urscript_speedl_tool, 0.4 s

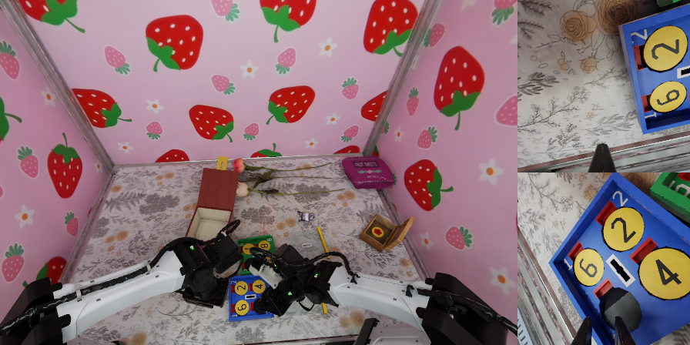R 9 757 208, -62 78 -7, 54 49 69, 20. L -129 727 208, 4 100 -2, 98 -4 -21, 0. Camera 810, 0 73 68, 100 0 0

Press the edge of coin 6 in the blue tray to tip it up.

speedl(in_tool([-0.019, 0.003, 0.015, 0.52, 0.16, 1.37]), a=5) # right
rq_move(213) # right
speedl(in_tool([-0.016, 0.085, 0.080, -0.10, 0.01, -0.42]), a=5) # left
rq_move(255) # left
